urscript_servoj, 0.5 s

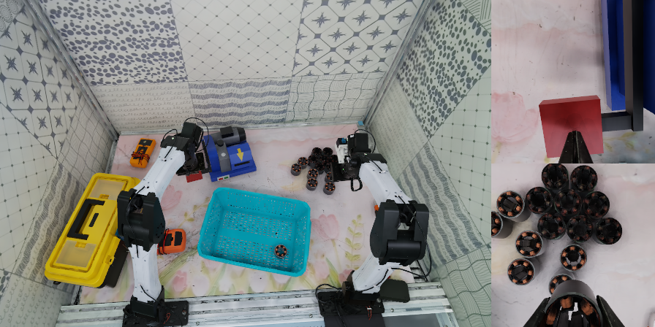R joints -6 99 75 -41 -3 -8, 414 -344 114, 41 0 -91, 3 -100 1, 42. L joints -16 121 109 -61 -8 -22, 466 197 114, 29 5 -96, 12 -99 -1, 2. Camera -108 22 995, 56 -2 -83, -6 -100 -1
servoj([-0.1056, 1.7240, 1.3091, -0.7085, -0.0446, -0.1363]) # right
rq_move(138) # right
servoj([-0.2838, 2.1151, 1.9013, -1.0612, -0.1409, -0.3792]) # left
rq_move(249) # left

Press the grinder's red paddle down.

servoj([-0.3206, 1.7964, 1.3087, -0.6371, -0.1921, -0.3227]) # right
rq_move(169) # right
rq_move(250) # left
